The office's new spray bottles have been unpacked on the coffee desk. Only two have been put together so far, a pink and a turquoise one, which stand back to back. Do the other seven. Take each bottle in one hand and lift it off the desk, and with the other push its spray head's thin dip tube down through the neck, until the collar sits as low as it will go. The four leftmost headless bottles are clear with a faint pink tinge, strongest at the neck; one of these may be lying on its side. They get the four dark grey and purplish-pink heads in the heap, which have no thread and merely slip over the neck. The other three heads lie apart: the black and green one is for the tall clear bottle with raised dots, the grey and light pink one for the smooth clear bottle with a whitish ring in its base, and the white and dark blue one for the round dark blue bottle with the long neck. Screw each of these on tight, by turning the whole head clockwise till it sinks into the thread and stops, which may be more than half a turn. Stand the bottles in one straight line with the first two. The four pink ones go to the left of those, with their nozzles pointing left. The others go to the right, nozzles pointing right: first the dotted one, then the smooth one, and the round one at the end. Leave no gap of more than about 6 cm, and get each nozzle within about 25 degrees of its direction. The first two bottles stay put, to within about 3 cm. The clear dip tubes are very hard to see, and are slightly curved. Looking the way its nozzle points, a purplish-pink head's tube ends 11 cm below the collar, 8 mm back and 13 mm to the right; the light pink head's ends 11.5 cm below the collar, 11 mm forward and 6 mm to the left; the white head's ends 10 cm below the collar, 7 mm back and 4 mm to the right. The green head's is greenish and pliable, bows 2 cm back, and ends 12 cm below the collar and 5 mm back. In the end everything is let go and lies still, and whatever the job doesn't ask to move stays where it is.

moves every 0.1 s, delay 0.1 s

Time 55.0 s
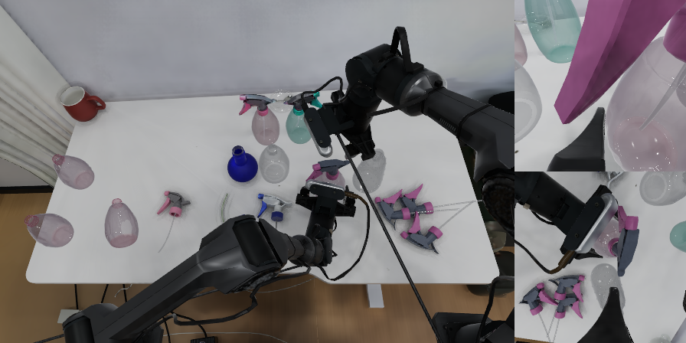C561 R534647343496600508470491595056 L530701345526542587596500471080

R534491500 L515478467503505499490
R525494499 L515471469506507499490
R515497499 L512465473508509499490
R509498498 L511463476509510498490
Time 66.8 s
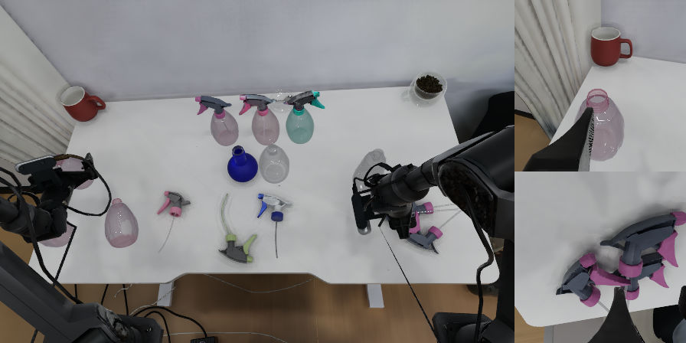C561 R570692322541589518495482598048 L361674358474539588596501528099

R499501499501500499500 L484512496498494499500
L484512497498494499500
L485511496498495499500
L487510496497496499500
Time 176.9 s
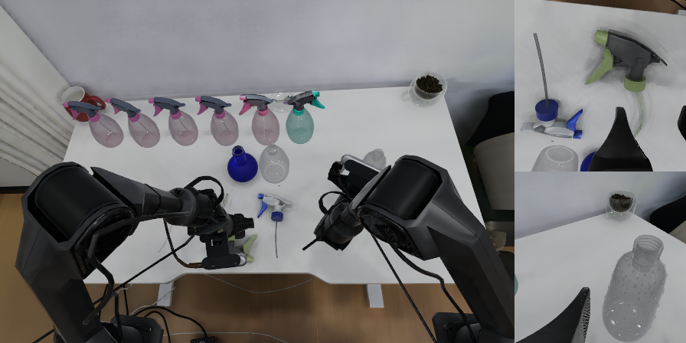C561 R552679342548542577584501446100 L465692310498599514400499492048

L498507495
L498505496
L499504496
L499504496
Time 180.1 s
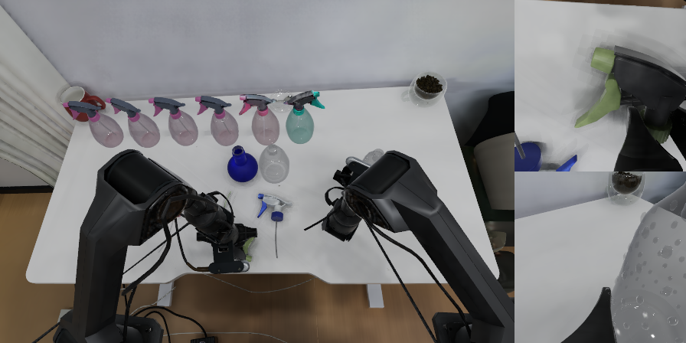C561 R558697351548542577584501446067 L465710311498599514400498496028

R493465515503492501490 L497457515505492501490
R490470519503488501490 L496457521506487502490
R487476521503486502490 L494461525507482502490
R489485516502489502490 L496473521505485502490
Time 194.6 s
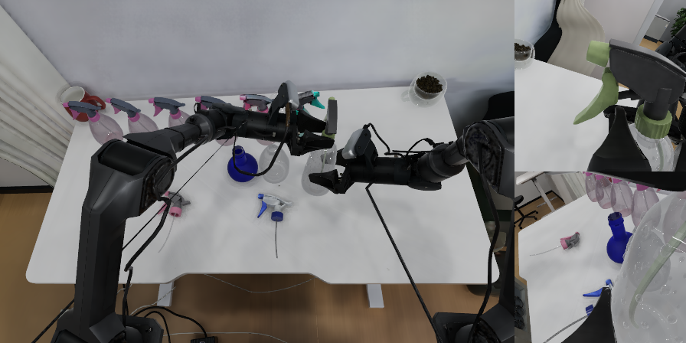C561 R521673343414541530545534583067 L527650350597525494503465406049

R492502500 L469488503
R492502501502501499490 L469486504
R482504500503502498490 L467481503500496502513
R473507498504503497490 L465478500498494506513
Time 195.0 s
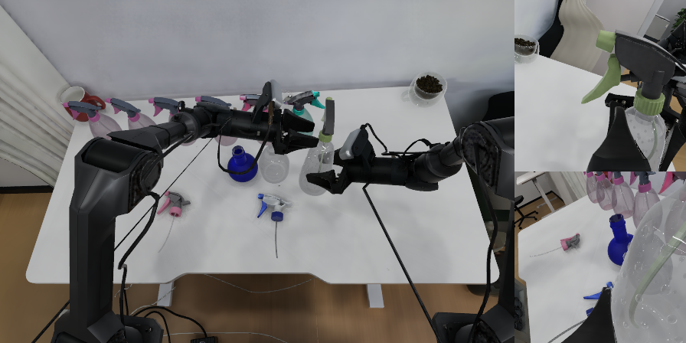C561 R518673343414540531545532584067 L518649351596526494505464407052

R473509497503503497490 L471479499497494506506
R469512495502504496490 L471484500495491510500
R466514495502505495490 L469489500493488514500
R475513496501504496490 L476493502494490512500
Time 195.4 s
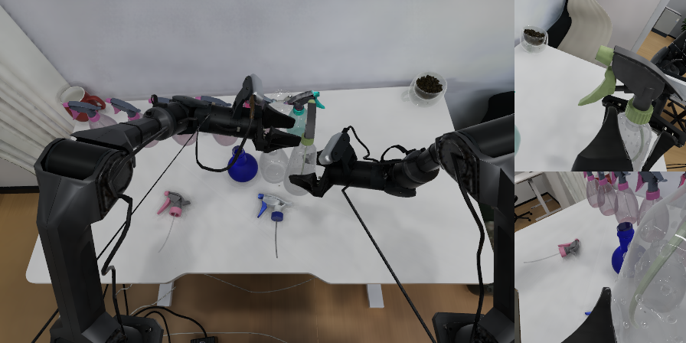C561 R508674343415539535547527584067 L508643349594535498513462409061

R473513496502504496490 L475494502494489512500
R469513497503505496490 L473496501493488514500
R474511499503504496490 L478496501494489511500
R471511498503504496490 L476496502494488512500
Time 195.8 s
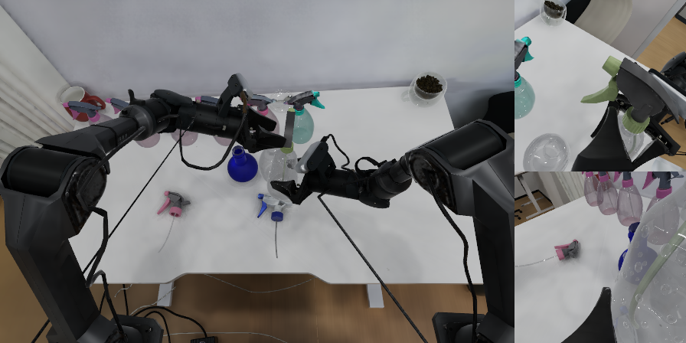C561 R497676341418541539551522583067 L499643348587549504528458413061

R467512499503504496490 L473497501493487514500
R475511501502504497490 L478497502494489512500
R471511499503504496490 L477498502494488512500
R467512498503504496490 L474498501494487514500
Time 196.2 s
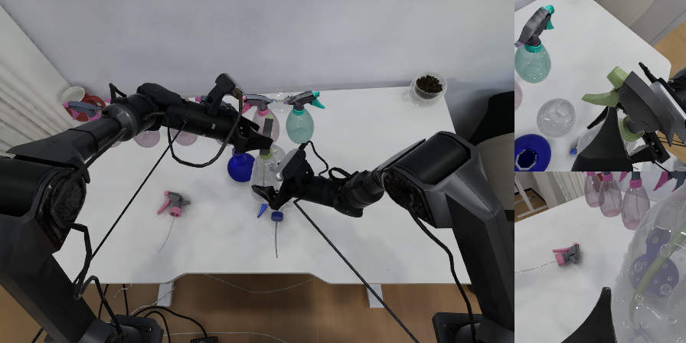C561 R487678340420541544554517583067 L491643347578562508542458420061

R474511499502504496490 L479498502495489511500
R471512497502504496490 L477498503495488512500
R468513498503504496490 L474499502494487514500
R475512500502503497490 L479497503496488511500
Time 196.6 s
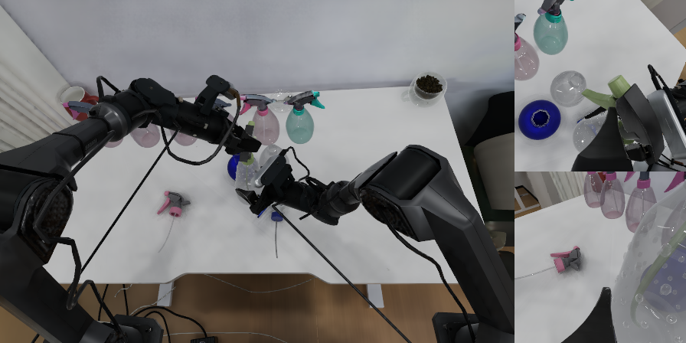C561 R477681340423541548557512581067 L484644345566574510556460427061

R471512498502503497490 L478497503496488512500
R467514498503504496490 L476497502495487513500
R474512499502503497490 L481496503496489510500
R471514498502503496490 L480496503496489512500
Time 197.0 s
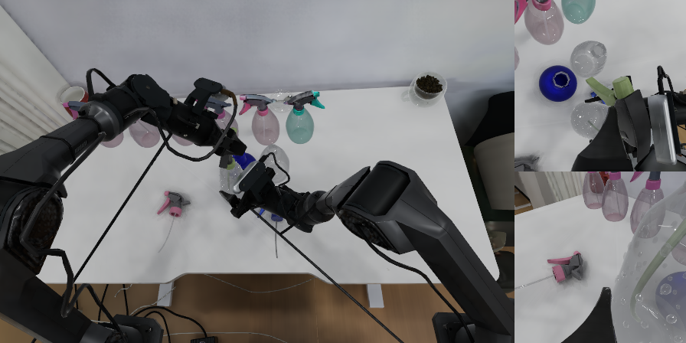C561 R467684340425541553560508579067 L475645344552585511570466438061

R467516498502503496490 L478496501496489513500
R475514500502503497490 L484495501497490510500
R473517499501503497490 L482496500496489511500
R470520502501503497490 L479497500495488514500
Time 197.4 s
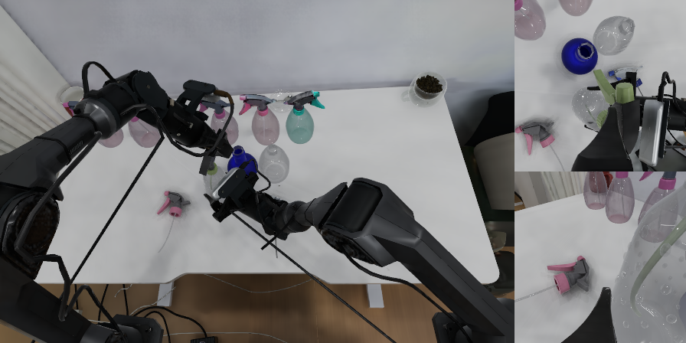C561 R457687341428540556563503578067 L466647343537592510581473447061

R478517502501502497490 L485496501497491510500
R486518500 L483498500496490511500
R492520500 L480501499495489513500
R495520500 L475506499494486516500
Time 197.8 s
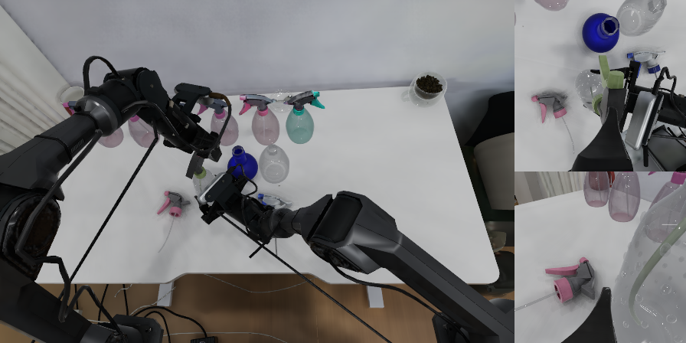C561 R450692342430540559564500577067 L459647342522597507589483457061

R497517498 L473511498493486518500
R498512498 L483509500495490512500
R498507498 L490509502497493508500
R498505498 L495509503499494505500
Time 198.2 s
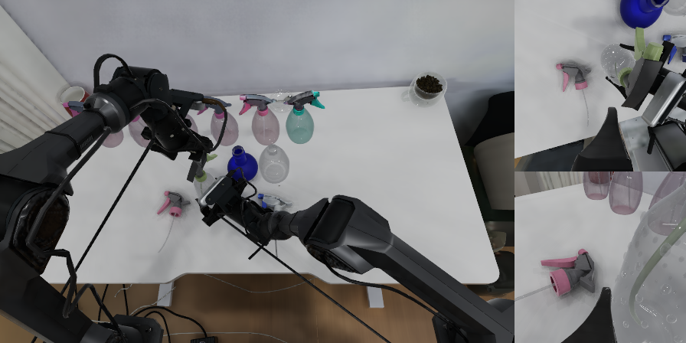C561 R450697342430541559564500577067 L450651340503600500595497469061

R498504498499500499519 L499506504500496503500
R498503498499500499519 L502503504
R498503497499500499516 L504500504
R499505497 L505499504
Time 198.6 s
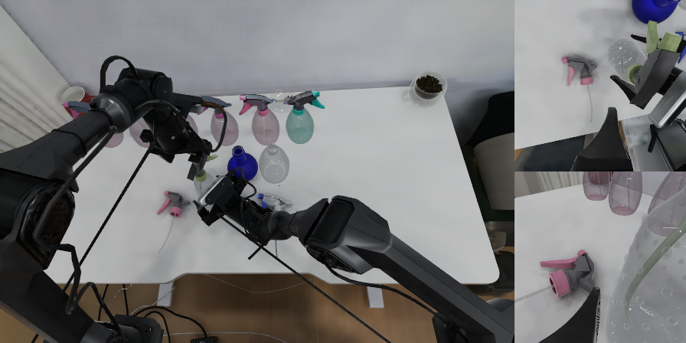C561 R449697343430541559565500576084 L448653340499600499596501472061

R499505497 L505499504
R499505497 L504499504
R500504498 L503499503
R501504499 L502499502
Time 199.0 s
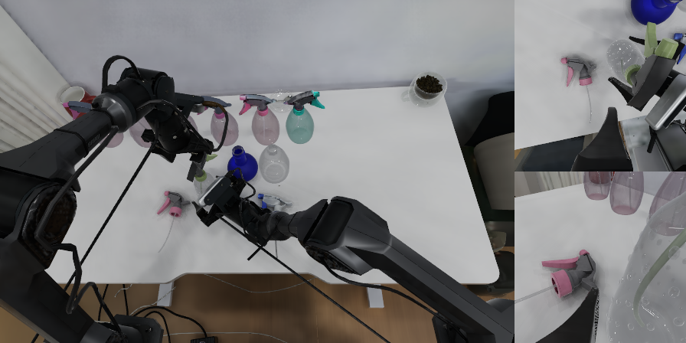C561 R449697342430541559564500576086 L449653340499600499596501473061

R501504500500500501500 L501499502
R501508500503500504500 L501500501
R500511500505500507500
R500510501506500509500
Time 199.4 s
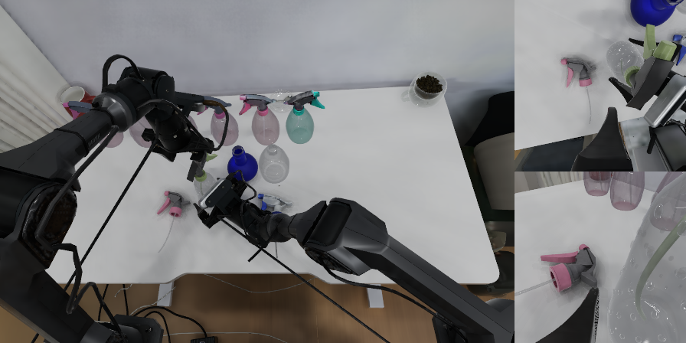C561 R449700342430540559565500576086 L449653341499600500596501473061

R499507500506499508500
R498502500505499507500
R497500500505499507500
R497500501505499507500
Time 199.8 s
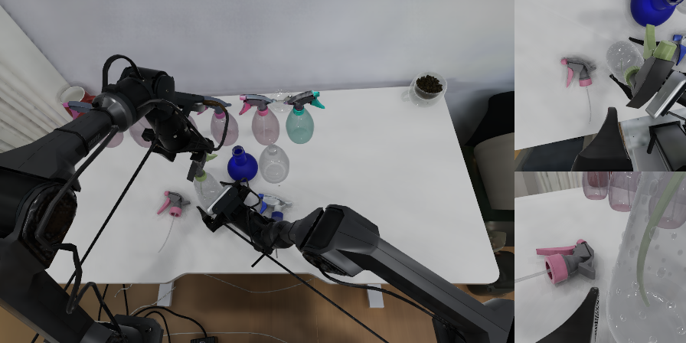C561 R450704342428533561565500576086 L449653341499600500596501473061

R498502500505499507500
R498502499505499506500
R499500500503499504492
R498497500502499503492
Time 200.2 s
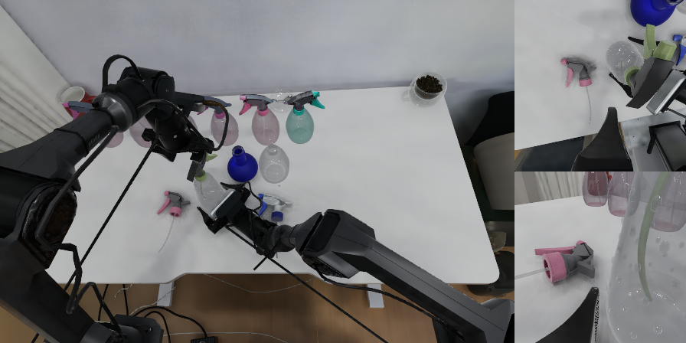C561 R450707342427526563565500576084 L449653341499600500596501473061

R498495499502499502485
R498494500502499502485
R498495499501499502485
R498495499501499502485
